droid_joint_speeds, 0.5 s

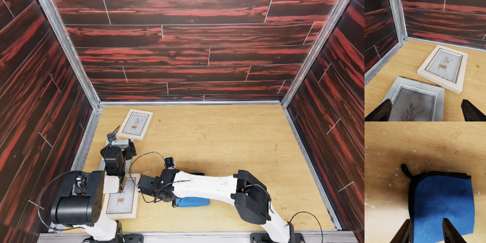R joints 74 126 104 -68 30 66, 202 76 88, 47 -15 -87, 7 -98 21, 40. L joints 1 91 22 51 -12 -7, 393 346 113, 93 22 -31, 24 -97 5, 90. Camera -118 58 899, 63 -1 -77, -1 -100 0

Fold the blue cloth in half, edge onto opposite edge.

[0.00, 0.02, 0.04, -0.04, 0.00, 0.02, 0.56, 0.00, 0.00, 0.00, 0.00, 0.00, 0.00, 0.00]
